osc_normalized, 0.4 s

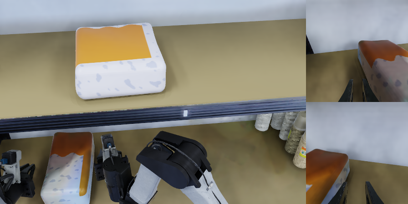R 419 62 93, 98 20 -8, 20 -98 1, 30. L 382 297 88, 95 -30 -14, -29 -95 6, 16. Camera -351 -3 868, 79 -9 -61, -12 -99 -1

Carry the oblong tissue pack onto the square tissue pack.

[0.165, 0.018, -0.160, 0.009, -0.001, -0.020, 0.34, 0.224, 0.006, -0.145, -0.001, -0.006, -0.049, 0.66]
